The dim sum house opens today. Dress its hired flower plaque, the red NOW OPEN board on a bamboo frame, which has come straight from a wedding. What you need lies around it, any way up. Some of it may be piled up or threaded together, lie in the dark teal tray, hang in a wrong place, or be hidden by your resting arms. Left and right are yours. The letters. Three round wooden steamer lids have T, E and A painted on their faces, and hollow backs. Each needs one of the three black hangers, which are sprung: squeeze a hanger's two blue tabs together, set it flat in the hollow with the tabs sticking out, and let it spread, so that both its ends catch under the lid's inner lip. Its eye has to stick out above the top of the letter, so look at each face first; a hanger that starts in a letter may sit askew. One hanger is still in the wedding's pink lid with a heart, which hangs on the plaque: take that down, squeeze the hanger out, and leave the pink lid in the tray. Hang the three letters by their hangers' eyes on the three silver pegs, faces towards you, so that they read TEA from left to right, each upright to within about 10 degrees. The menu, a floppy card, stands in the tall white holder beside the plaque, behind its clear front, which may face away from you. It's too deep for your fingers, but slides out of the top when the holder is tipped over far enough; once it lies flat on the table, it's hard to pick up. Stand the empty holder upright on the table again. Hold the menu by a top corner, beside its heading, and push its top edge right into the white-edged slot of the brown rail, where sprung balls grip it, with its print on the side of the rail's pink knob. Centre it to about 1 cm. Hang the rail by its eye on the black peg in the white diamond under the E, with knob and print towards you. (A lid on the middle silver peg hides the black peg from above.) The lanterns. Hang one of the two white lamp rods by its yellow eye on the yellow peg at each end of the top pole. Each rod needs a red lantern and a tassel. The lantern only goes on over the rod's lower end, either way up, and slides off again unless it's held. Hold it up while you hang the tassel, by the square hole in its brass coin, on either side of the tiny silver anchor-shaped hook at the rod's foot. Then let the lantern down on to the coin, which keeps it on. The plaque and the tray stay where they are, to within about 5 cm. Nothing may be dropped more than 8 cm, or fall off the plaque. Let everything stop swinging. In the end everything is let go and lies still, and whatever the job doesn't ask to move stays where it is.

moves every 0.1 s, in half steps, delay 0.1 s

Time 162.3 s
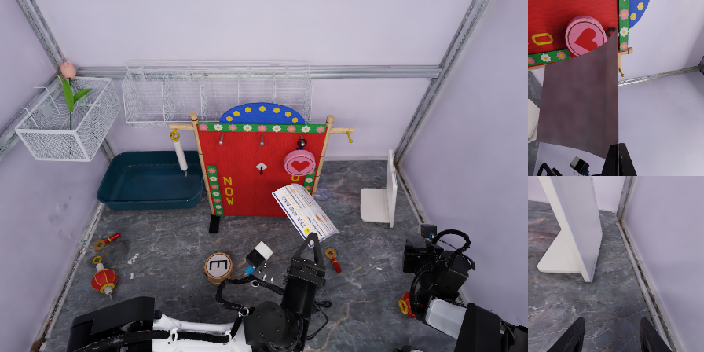C548 R609674350525543587596479483044 L526622324529479593503403477002

R500546437419512525500
R497542430410512524500
R494534422404510521500
R493528420398506520500
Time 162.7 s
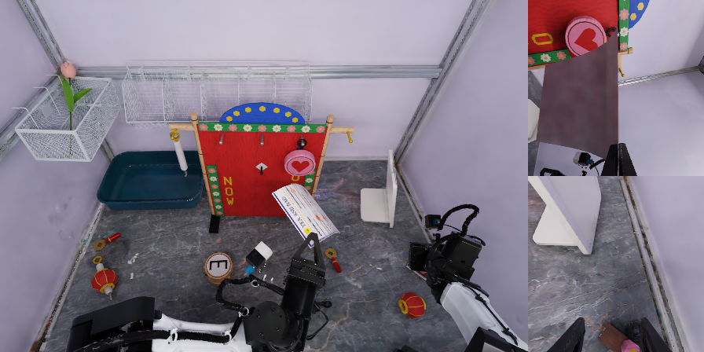C548 R611674347524568569597483484044 L526622324529479593503403477002

R491526420394502520500
R491522418392496521500
R491514416392494519500
R492506426397488516500
